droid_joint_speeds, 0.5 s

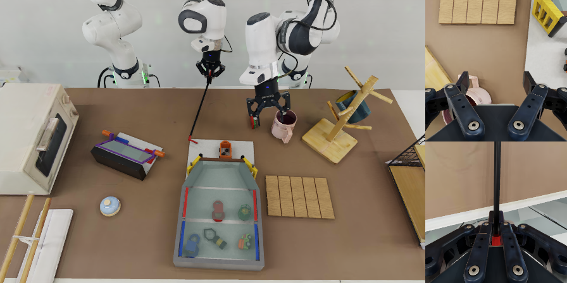R joints 36 -11 40 -149 -6 140 93, 122 -7 40, 15 -7 -99, -20 -98 4, 9. L joints -26 -15 -11 -142 32 137 -54, 461 206 155, 40 21 -89, 4 -98 -22, 76. Camera 1060 -9 886, -58 1 -82, 1 100 1

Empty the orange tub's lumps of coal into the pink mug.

[0.00, 0.00, 0.00, 0.00, 0.00, 0.00, 0.00, 1.00, -0.56, 0.20, 0.37, 0.01, 0.85, 0.12, -0.99, 0.14]
